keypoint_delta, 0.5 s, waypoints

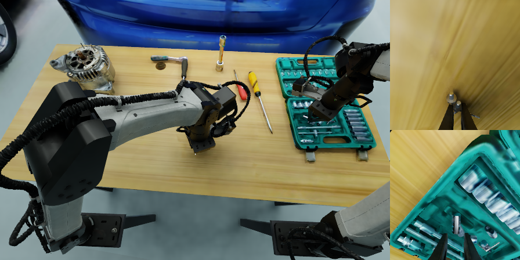R 384 531 285, 0 100 -1, 73 1 68, 21. L 2 562 203, -2 100 -1, 35 0 -94, 9. Camera 575, -1 91 41, 100 2 0

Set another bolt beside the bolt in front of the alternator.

R500500500503500503497500497 L501497501502500508505499500
